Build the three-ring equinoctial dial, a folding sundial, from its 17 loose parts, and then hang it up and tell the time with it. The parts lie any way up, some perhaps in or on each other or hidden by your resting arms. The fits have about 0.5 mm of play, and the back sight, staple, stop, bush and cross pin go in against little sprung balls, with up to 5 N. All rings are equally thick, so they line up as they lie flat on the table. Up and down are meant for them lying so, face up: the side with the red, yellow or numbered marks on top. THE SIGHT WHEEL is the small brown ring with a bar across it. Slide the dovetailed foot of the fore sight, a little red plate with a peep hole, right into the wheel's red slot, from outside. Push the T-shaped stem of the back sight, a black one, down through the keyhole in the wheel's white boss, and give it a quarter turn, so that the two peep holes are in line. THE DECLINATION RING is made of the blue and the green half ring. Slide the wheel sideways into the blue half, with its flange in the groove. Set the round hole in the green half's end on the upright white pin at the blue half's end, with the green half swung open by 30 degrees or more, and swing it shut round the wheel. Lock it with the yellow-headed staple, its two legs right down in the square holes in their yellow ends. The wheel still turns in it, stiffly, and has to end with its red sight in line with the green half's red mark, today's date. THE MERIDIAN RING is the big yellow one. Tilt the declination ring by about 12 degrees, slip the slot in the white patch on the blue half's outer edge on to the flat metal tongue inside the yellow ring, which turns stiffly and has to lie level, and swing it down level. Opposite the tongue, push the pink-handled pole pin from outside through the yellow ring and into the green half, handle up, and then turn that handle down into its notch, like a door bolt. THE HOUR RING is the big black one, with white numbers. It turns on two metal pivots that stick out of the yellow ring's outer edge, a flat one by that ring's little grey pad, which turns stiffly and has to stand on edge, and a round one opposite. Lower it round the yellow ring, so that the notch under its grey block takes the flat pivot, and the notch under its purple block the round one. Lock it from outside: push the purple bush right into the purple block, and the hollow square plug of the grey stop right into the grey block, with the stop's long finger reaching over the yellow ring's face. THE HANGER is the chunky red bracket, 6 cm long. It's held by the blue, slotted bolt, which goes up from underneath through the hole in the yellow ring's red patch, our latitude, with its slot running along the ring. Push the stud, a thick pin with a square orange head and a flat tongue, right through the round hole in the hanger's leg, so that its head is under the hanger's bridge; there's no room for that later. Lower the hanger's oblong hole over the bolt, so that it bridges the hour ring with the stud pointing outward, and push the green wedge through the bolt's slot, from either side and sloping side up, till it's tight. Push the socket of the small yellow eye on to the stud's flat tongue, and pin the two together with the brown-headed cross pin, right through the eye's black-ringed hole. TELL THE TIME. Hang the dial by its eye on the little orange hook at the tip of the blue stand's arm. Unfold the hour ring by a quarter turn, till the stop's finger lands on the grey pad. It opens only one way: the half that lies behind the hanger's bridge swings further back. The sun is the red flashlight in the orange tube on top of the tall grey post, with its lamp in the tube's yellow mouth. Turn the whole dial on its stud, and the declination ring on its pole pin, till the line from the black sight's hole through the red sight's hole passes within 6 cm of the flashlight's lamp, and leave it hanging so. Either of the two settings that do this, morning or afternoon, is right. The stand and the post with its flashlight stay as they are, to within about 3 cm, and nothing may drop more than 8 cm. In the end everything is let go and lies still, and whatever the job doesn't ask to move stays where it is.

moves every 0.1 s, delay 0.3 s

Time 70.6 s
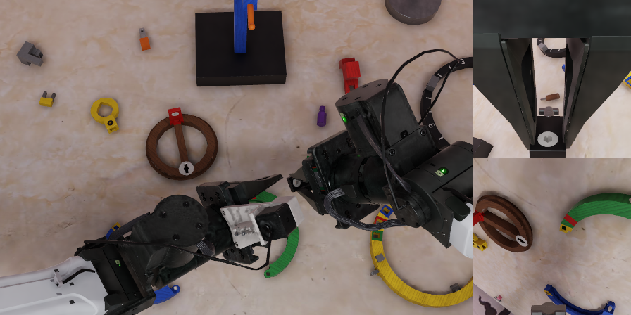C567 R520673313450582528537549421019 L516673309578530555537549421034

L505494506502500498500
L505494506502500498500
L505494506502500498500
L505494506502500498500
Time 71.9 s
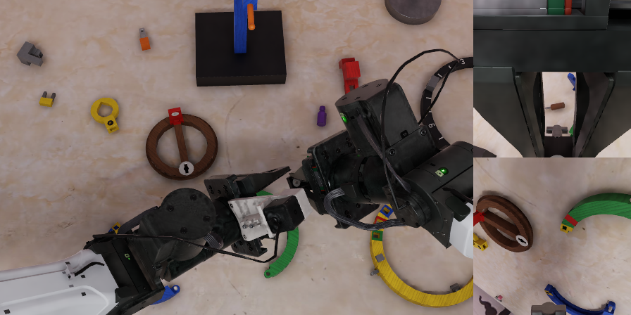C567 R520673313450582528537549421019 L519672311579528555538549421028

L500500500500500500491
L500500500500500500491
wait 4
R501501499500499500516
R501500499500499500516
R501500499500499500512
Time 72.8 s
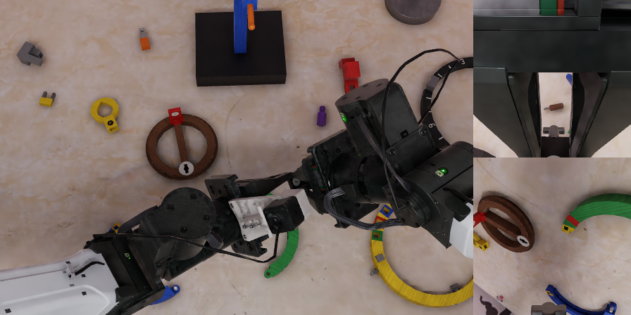C567 R520673313450582528537550422019 L519672311579528555537549421019

hold
hold
hold
R504495498500500500500
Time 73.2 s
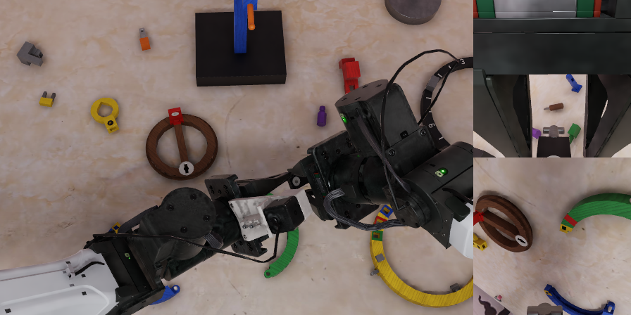C567 R520674313450582528537549421034 L519672311579528555537549421019

R508491495499500500500
R512485492
R514479491499500500500
R516469491
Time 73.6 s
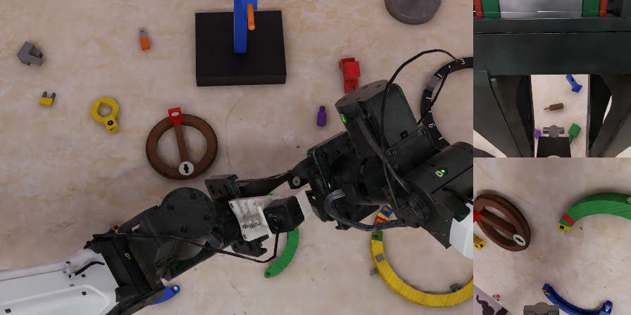C567 R521674312450582527538549422034 L519672311579528555537549421019

R518462491
R517462493502500501500
R515467492502500501500
R509480493
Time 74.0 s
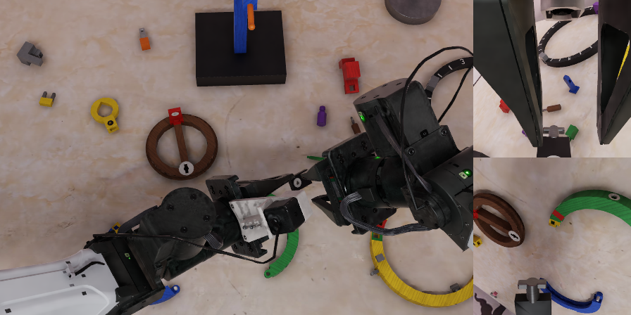C567 R525669310450583526538547421034 L519672311580528554537549421019

R505489496
R502493499
R501492501
R500491502
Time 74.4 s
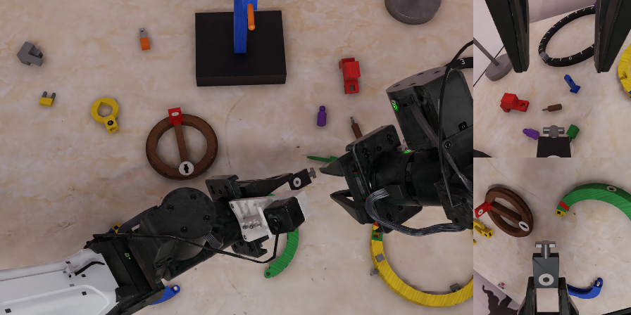C567 R529661308450582527538549421034 L519672311579528554537549421019

R500491503502501502500
R499492503502501502500
R499494502
R499496501
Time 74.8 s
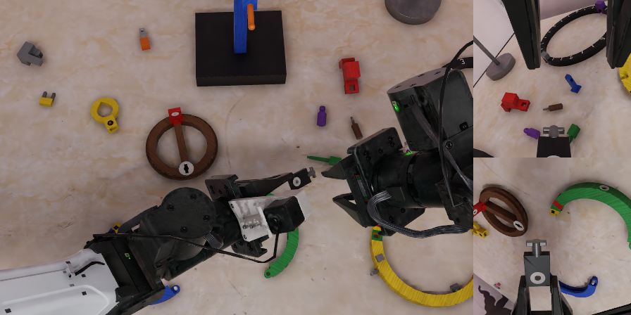C567 R529661307450583526538548421034 L519672311579528554537549421019

R499497501
hold
hold
hold
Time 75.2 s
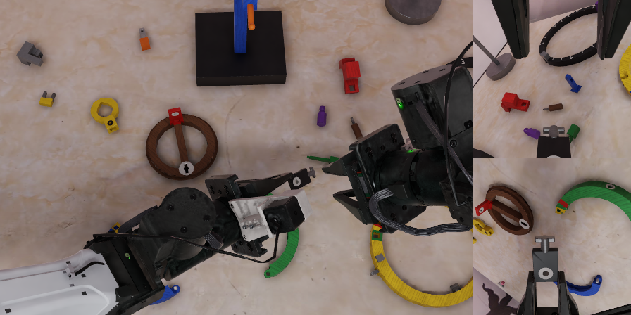C567 R529659308450582527538549421034 L519672311579528554537549421019

hold
L492496497496500500490
L485492494491499499490
L476484490488499498490
L472479486485500496490
L470484482484502498490
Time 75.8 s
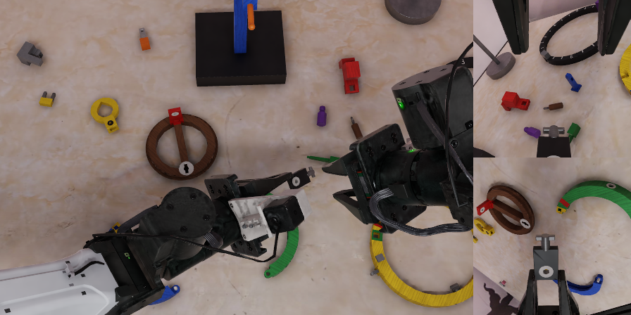C567 R529659308449582527537549421034 L518672312579528555538548421019

L469494480483503501490
L474509487484507509490
L479519495486510514490
L481523503487513518490
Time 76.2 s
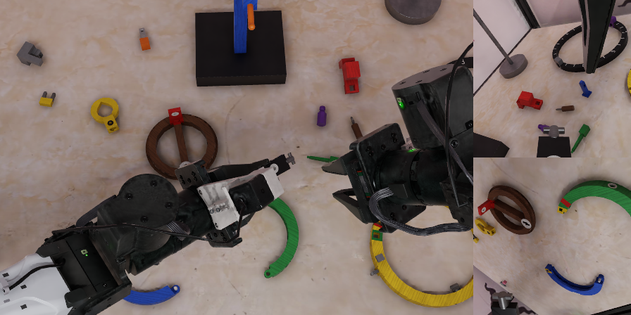C567 R529659308449582527537549421034 L510660311579527555543540419019

L482521504489516518490
R495504504505501497500 L480519501488518517490
R490508508510501494500 L478518497487520515490
R481517508515501490500 L474512493486520511490
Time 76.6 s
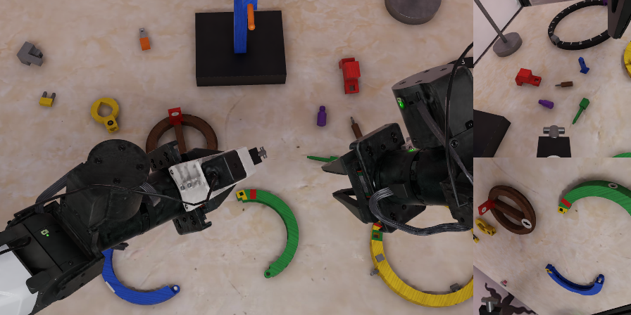C567 R529659308449582527537549421034 L501660315577539550537536414019

R477528507517501486500 L471506491485520508490
R474534508519502484500 L472504491484517506490
R473534512521503484500 L475503492482514505490
R485525514516505488500 L486507486485512503490
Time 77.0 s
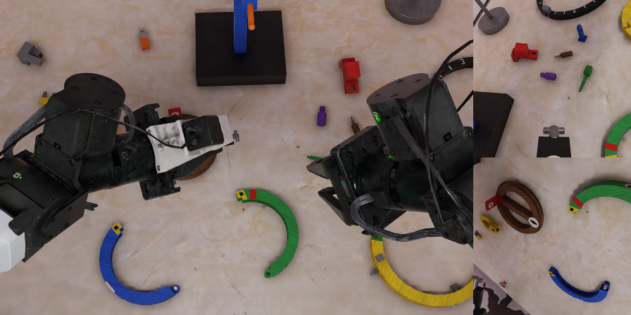C567 R523660308451581533542555428034 L493661322576552539524533409019

R486524515517506488500 L496516485483508506490
R483524514519505487500 L504523485482505509490
R486524509515504488500 L505519488484504507490
R485528508516503486500 L503521491484501510490
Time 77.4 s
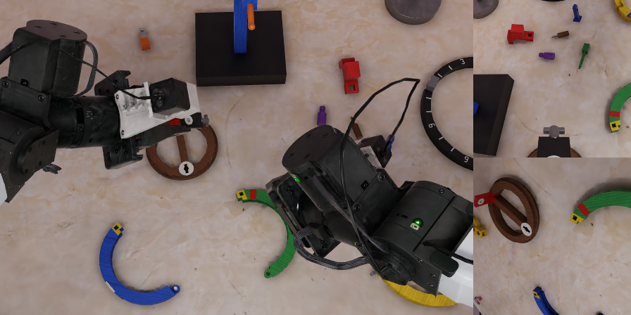C567 R513669307460581544552559438034 L484659327575560529516526405019

R484526510519504486500 L501524493484499513490
R488522509516503488500 L502519493487499511490
R486526507517502487500 L500523493485498513490
R484525508519502486500 L498525492484497515490
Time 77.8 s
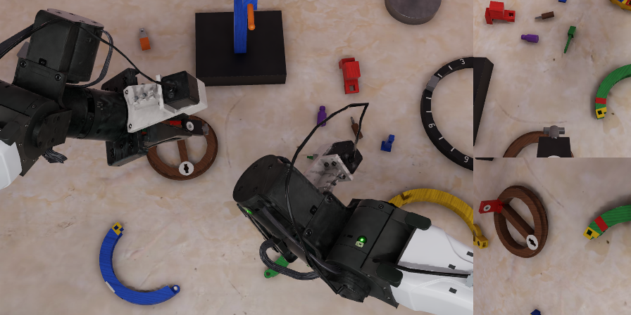C567 R506675309468577555559562447034 L485664328570568521514516402019

R489522508516502487500 L499521492486498513490
R486524506517501485500 L497524490485498515490
R482518509520501486500 L495526489483497517490
R485513509518502488500 L496521489485498514490
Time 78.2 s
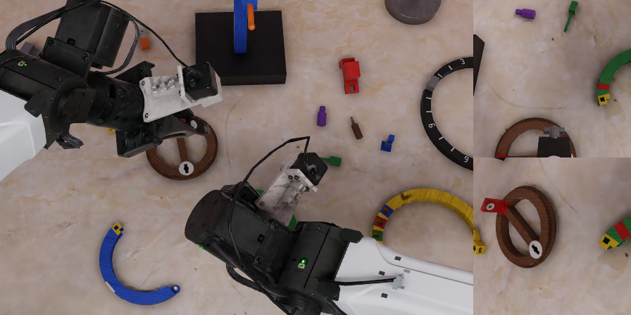C567 R498683309475572564566561457034 L486668331561577517514510402019

R482517506518500486500 L495524487485497515490
R482518507520501485500 L492525484484497517490
R486514507517501487500 L495520485486498514490
R487518504517500486500 L494521485486498515490
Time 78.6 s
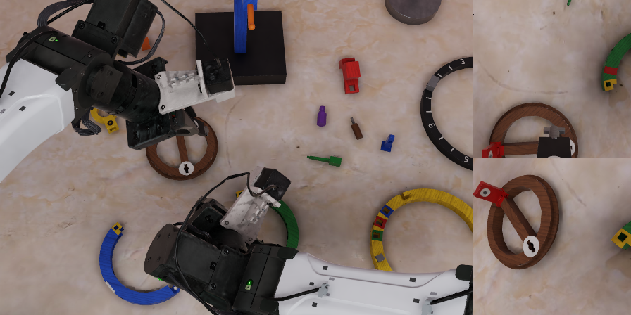C567 R491690309481567572573559465034 L486673333551585512516505401019

R491515505516501487500 L492520483486498516490
R488514505516501488500 L493519484486499516490
R491516502514500488500 L492521483485499518490
R496513502512500488500 L490521482485499519490
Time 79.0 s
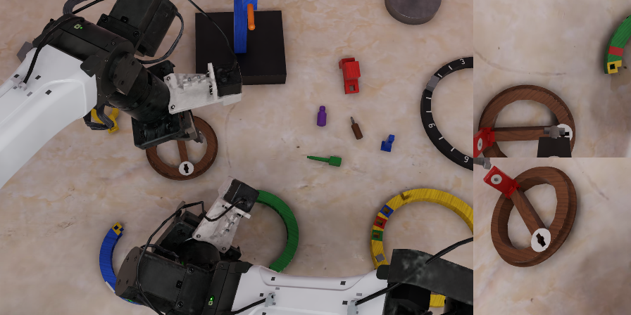C567 R484695310486558580580555474034 L484679333538592507518500402019

R500510503510501490500 L490519481486499517490
R503506503508502492500 L490517480487499516490
R506505502506502493500 L490514479487500515490
R507505501505502493500 L491513481488500514490
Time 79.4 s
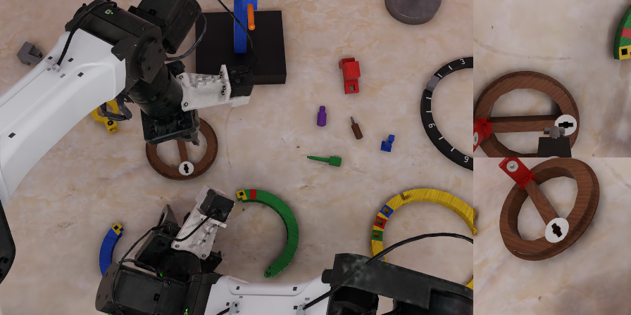C567 R478700310488551585583552481034 L484683335525597501519496402019

R508506501504501493500 L492513480488500513490
R508507501504501493500 L492513480488500513490
R509508500504501493500 L493512480489500513490
R508508500503501493500 L493509481490500510490
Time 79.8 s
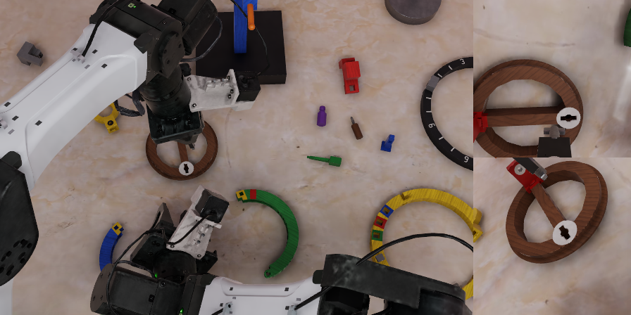C567 R477699311489549586584552482034 L483686335515599498520495402019

R507506500502501495500 L493506480491500508490
R505503500501501497500 L493504480491500506490
R504502500 L495503481492500505490
R504502500 L496503481492500505490
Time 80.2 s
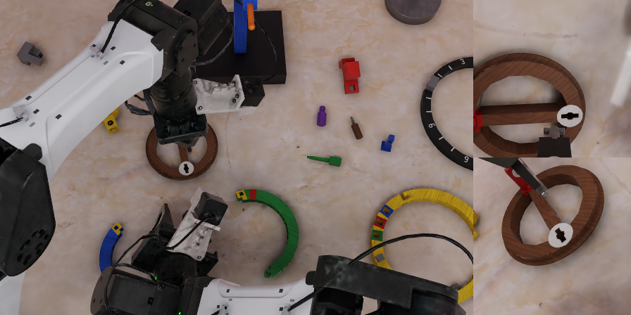C567 R478700311491547588586549483034 L483689335507600495520493402019

R502502499 L496504481492500505490
R502502499 L496503483492500504490
R501502499 L497503488494500503490
L497501493496499502490
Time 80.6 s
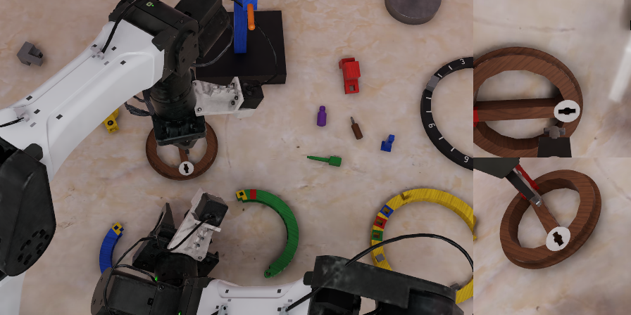C567 R479700311492546589586548483034 L482689334505600493520492402019

L499499496
hold
hold
hold
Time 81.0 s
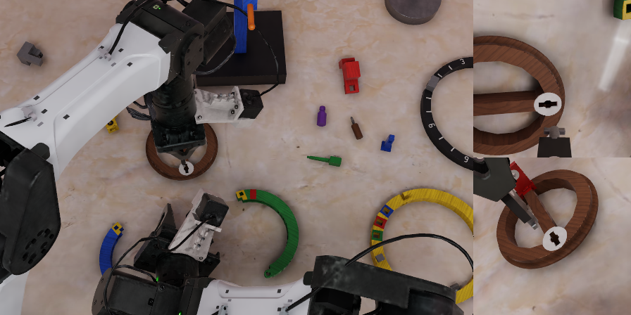C567 R479701311492546588586547483034 L481690331501599488521488403019

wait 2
L502505501
L502509502501499499490
L502511502
L502513501
L501515499
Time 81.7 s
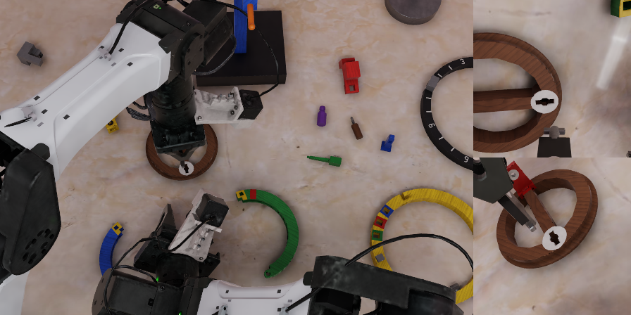C567 R479701311492546588586548483034 L481690330501599487521487403019

L500515499
L500516498
L499516499
L499514499
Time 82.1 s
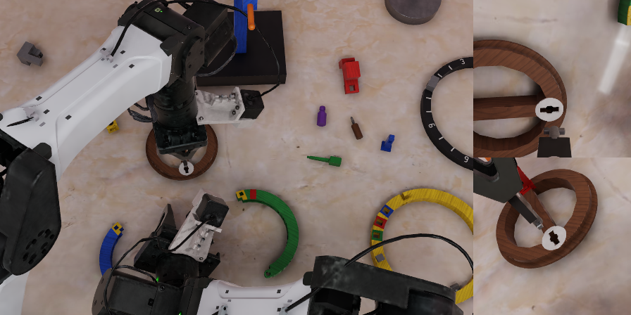C567 R479701311492546588586548483034 L481692331502599489522488403019

L499511499
L500508499
L499507498
L499507498
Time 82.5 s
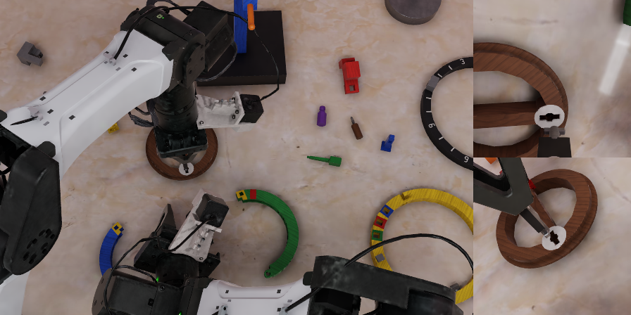C567 R479701311492546588586548483034 L481694331502599488522488403019

L499507498
L499506498
L500504499
L500502499
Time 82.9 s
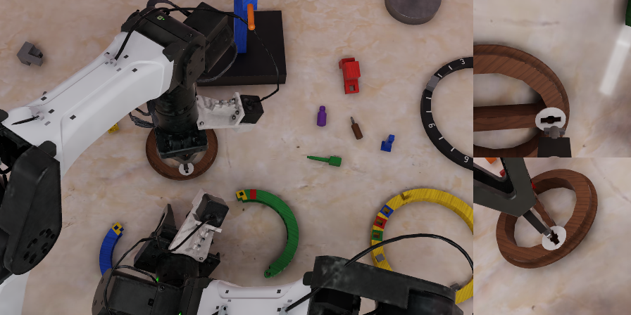C567 R479701311492546588586548483034 L481695331502599489522488403019

hold
hold
hold
L500500499500499500490
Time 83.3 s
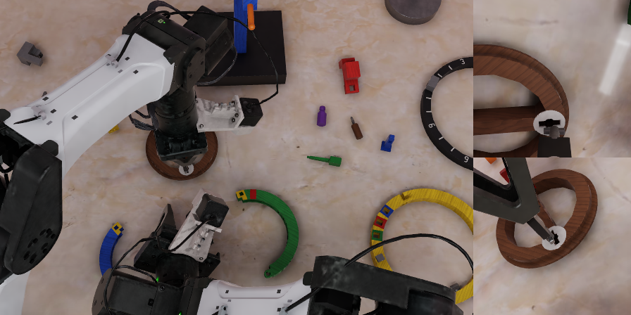C567 R479701311492546588586548483034 L481696331502599488522488403019

L501500498
L501500498
L501498499
L501498500
L501497500
L501497500
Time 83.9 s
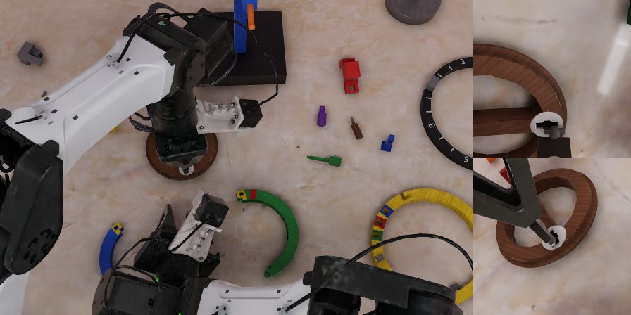C567 R479701311492546588586548483034 L481697330501599488523488403019

L501497500
L501497500
L501497500
L500497500
L500497500
L500497500
L500497501
L500497500
L500499501
L500501502
L500502501
L500502501
L499502502
L498502504501499500490
L497502505
L497502506
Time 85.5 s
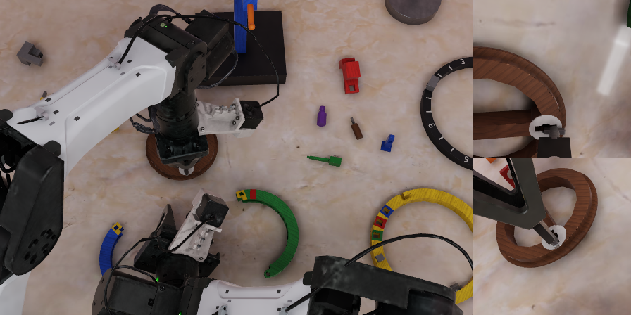C567 R479701311492546588586548483034 L481697330502599488523488403019

L498502507
L499502508
L500502507
L501502507503500500490
L501502507503500500490
L501502507504500500490
L500502507505500501490
L499502506506499501490
L499502506506499501490
L499502506507500502490
L500502507507500502490
L500502506507500502490
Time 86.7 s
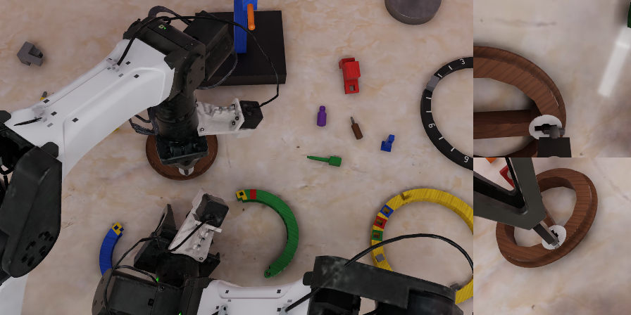C567 R479701311492546588586548483034 L481697330502599489523489403019

L500502507506500502490
L499502507506500502490
L499502506506500502490
L499502506506500502490
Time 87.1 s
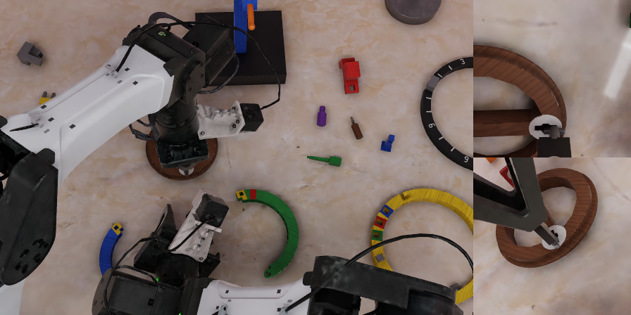C567 R479701311492546588586548483034 L481697329501600493523492403019

L499503505506500502490
L500502505506500502490
L500503505506499501490
L500503505505499501490
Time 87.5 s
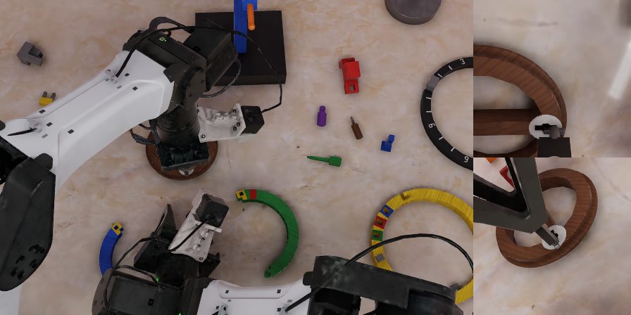C567 R479701311492546588586548483034 L481697329500600495523495403019

L500504505504499501490
L500506505503500501490
L500509504
L499512504
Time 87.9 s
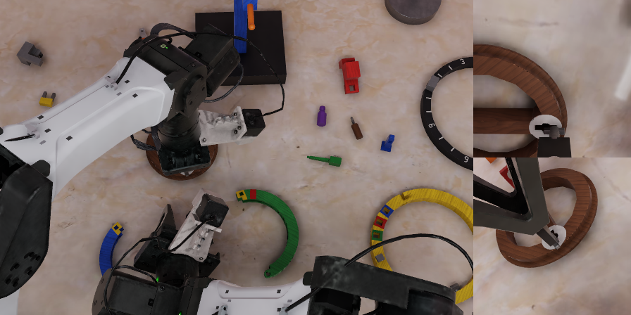C567 R479701311492546588586548483034 L482697329500600499523499403019

L499514503
L498517502500500501490
L498519501499500502490
L497521500497500503490
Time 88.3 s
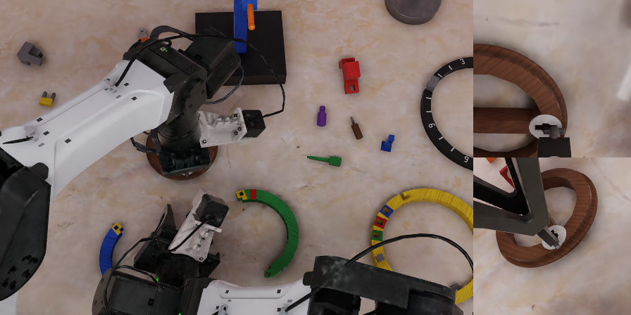C567 R479701311492546588586548483034 L482697329500600500523500403019

L496524499497500503490
L495526497496500504490
L495526497496500504490
L495526498496500504490
L497522500497500503490
L498518501498500502490
L499514503500500502490
L500511505501500501490
L499511505
L500511505
L500511505
L500511505
L500511505
L500511505
L500511505
L500511505
L499511505
L500511505
L500511505
L500511505
L500511505
L499510505499500501490
L498509505498499501490
L498508505497500500490
L499507504496500500490
L499506504496500500490
L499505504495500500490
L499504504495500499490
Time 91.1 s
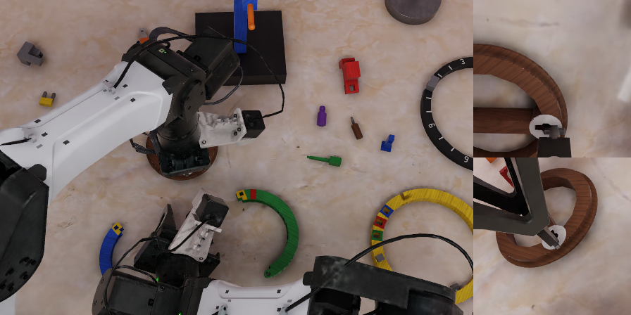C567 R479701311492546588586547483034 L482697329500600501523501403019

L498503504495500499490
L498502502494500498490
L498501502494500498490
L499500501494501498490
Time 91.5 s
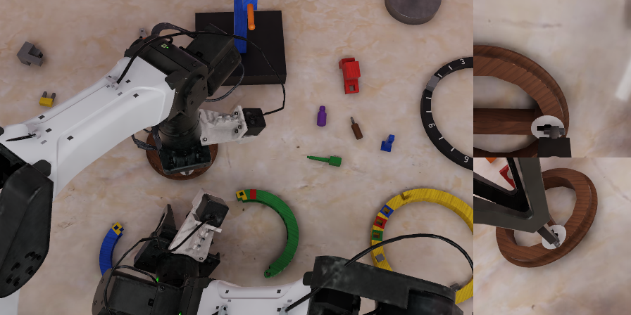C567 R479701311492546588586547483034 L482697329499600499523499403019

L499499500493501498490
L500497498493501498490
L499496497492501498490
L498496496492501498490
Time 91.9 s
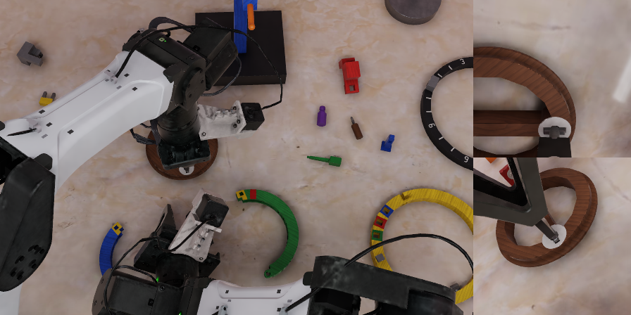C567 R479701311492546588586547483034 L482697331501600498524498403019

L498496495491501499490
L498496494491501499490
L498496494492501499490
L497497493492501499490
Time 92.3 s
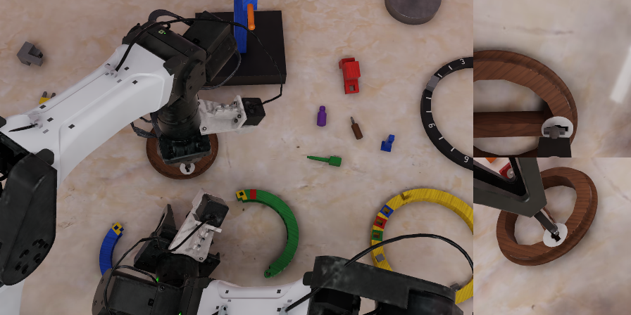C567 R479701311492546588586547483034 L482697332502600496524495403019

L497498493493501499490
L497499494493501499490
L497499494494501499490
L497499495494500499490
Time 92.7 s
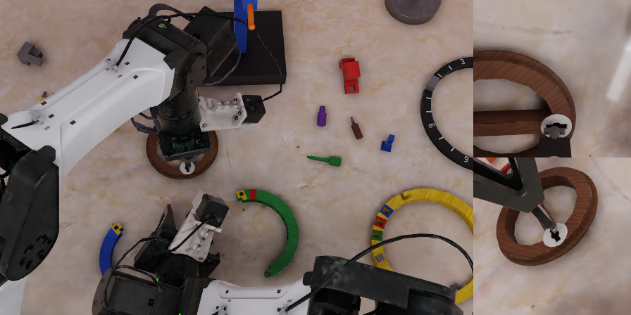C567 R479701311492546588586547483034 L482696332502600494524493403019

L498499495495500499490
L499499496497500500490
L500500497
hold
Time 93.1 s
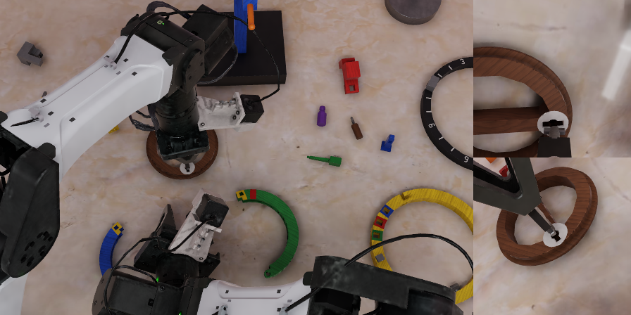C567 R479701311492546588586547483034 L482696331503600491524490403019

hold
hold
hold
L502501500
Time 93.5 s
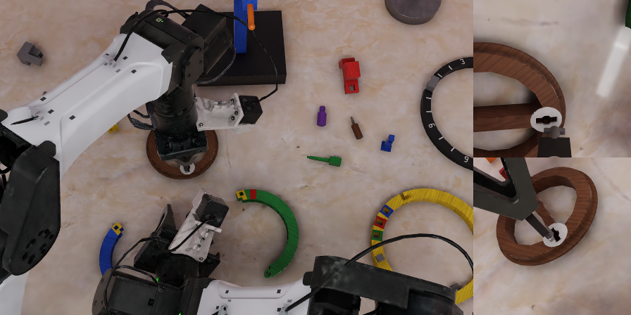C567 R479701311492546588586547483034 L481696330503599488524488404019

L504501499
L504502499
L503503500500499500490
L503503501
L503502501
L503501501
L502500500
L502500500
L502500500
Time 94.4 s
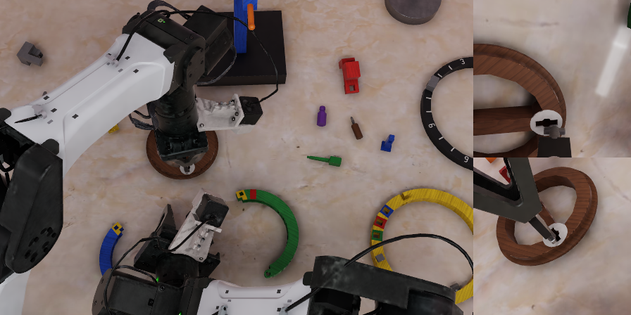C567 R479701311492546588586547483034 L481696330502599487524487404019

hold
hold
hold
hold
hold
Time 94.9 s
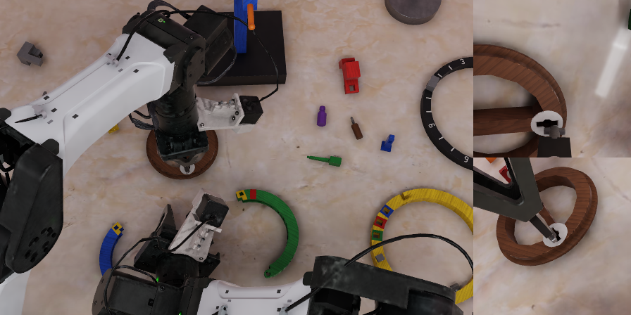C567 R479701311492546588586547483034 L482696331503599488524487404019

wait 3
L499501499
L499503499
L499504499
L499504499
L498502501
